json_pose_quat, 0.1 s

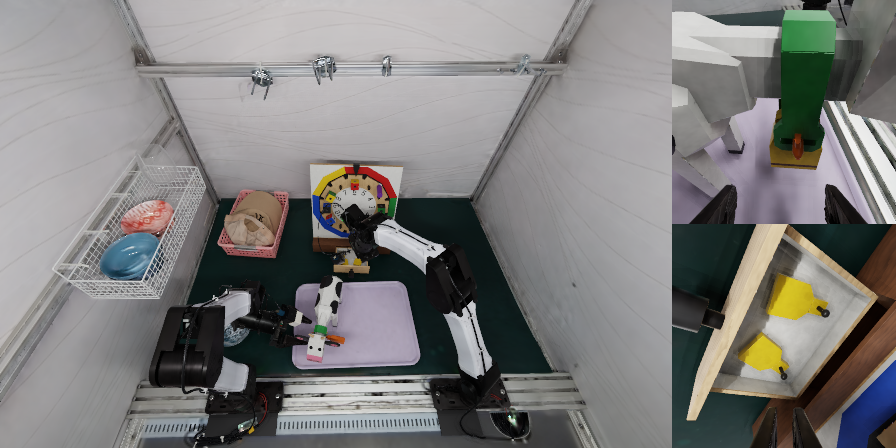R 424 -35 74, 32 2 -95, 85 44 30, 13. L 145 146 84, -13 -92 -37, -99 14 -2, 53. Camera -121 64 881, 64 -1 -77, -2 -100 0
{"right": {"position": [0.424, -0.035, 0.074], "rotation": [0.135, 0.523, 0.836, 0.094], "gripper": 0.013}, "left": {"position": [0.145, 0.146, 0.084], "rotation": [0.420, 0.539, -0.628, 0.372], "gripper": 0.053}}

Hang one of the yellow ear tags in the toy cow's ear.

{"right": {"position": [0.429, -0.036, 0.069], "rotation": [0.139, 0.522, 0.836, 0.098]}, "left": {"rotation": [0.419, 0.539, -0.628, 0.372], "gripper": 0.054}}
